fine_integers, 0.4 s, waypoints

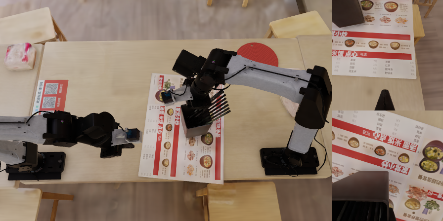R 163 -93 128, -7 21 -97, 98 20 -2, 2. L 27 105 112, -3 -65 -76, -100 4 1, 0. Camera -187 -6 940, 38 -1 -93, -2 -100 0
16290,-9322,12846,-18706,-22777,-1856,185,2696,10484,11246,17648,-18358,6499,0

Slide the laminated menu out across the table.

16098,-9187,15049,-18531,-22710,-1836,0,2693,10486,11253,17645,-18357,6501,0
